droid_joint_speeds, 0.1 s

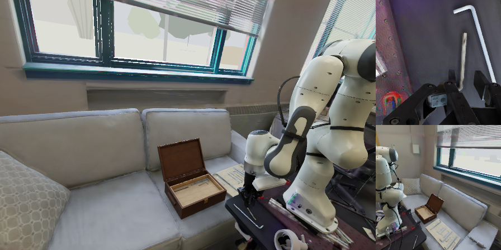R joints 54 3 12 -172 37 166 43, 101 229 360, -22 -2 -98, 24 97 -8, 27. Camera -196 864 991, 73 -53 -43, -52 -84 16

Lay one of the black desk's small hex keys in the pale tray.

[-0.02, 0.14, 0.04, 0.04, 0.16, 0.09, -0.14, 0.68]
